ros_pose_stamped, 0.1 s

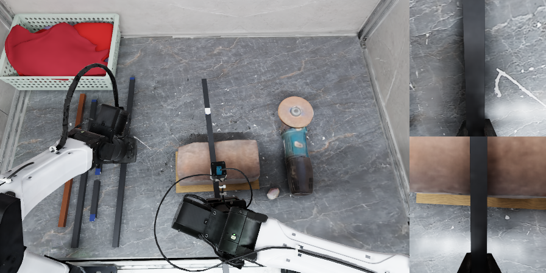R 167 -50 98, 43 4 -90, 8 -100 -1, 14. L 334 212 14, 27 1 -96, -1 -100 -1, 14. Camera 71 -14 781, 37 -1 -93, -2 -100 0
right_pose: {position: {x: 0.1671, y: -0.0497, z: 0.0977}, orientation: {x: -0.975, y: -0.041, z: -0.219, w: 0.012}}
right_gripper: {position: 0.0139}
left_pose: {position: {x: 0.3340, y: 0.2122, z: 0.0141}, orientation: {x: -0.990, y: 0.004, z: -0.138, w: 0.004}}
left_gripper: {position: 0.0140}

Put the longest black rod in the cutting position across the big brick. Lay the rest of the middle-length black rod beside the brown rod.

right_pose: {position: {x: 0.1717, y: -0.0536, z: 0.0978}, orientation: {x: -0.971, y: -0.033, z: -0.235, w: 0.005}}
right_gripper: {position: 0.0503}
left_gripper: {position: 0.0277}
